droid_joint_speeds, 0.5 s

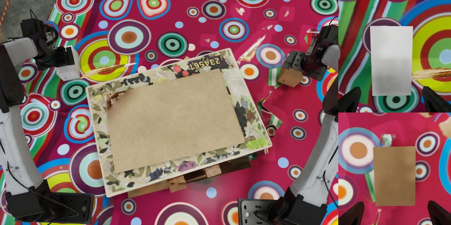R joints -19 152 107 -25 1 3, 522 -500 110, 33 -14 -93, -39 -92 0, 90. L joints 14 151 105 -23 0 0, 532 440 106, 34 8 -94, 24 -97 1, 91. Camera 50 -21 938, 32 2 -95, 3 -100 -2

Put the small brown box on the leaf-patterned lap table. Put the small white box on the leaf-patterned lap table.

[-0.01, 0.47, 0.50, -0.02, -0.01, -0.02, 0.02, 0.01, 0.47, 0.51, -0.02, 0.00, 0.00, 0.00]
